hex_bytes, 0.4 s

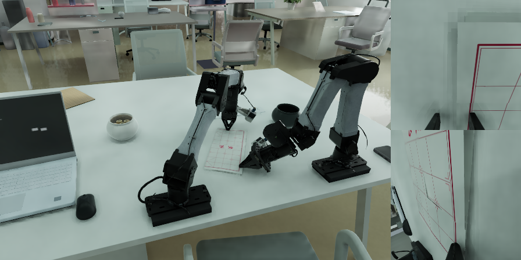R 180 616 746, -77 61 18, 60 79 -15, 0. L 159 615 1025, -2 100 -1, -22 -1 -97, 31. Camera 631, 0 53 85, 100 -1 0

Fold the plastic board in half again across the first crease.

8067F9807800800800FFF80181C81C7E181380CFFF
